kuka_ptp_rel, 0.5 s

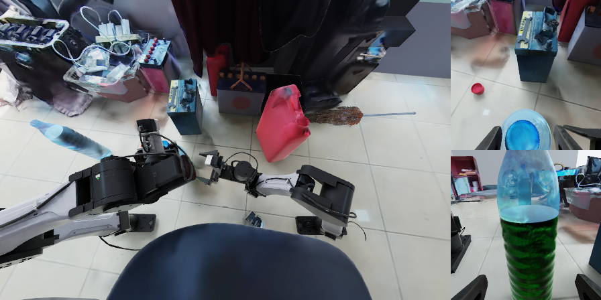R joints 62 122 56 68 -15 0, 218 107 158, 23 97 3, 97 -23 -1, 90. L joints -68 85 92 -80 -52 -69, 233 184 310, 80 14 -58, 16 -99 -2, 52. Camera 51 -4 725, 38 1 -92, 1 -100 -1

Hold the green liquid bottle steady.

L: PTP_REL {A1 0.14, A2 0.04, A3 -0.06, A4 0.26, A5 0.03, A6 0.28}
L: GRIP(37.7)
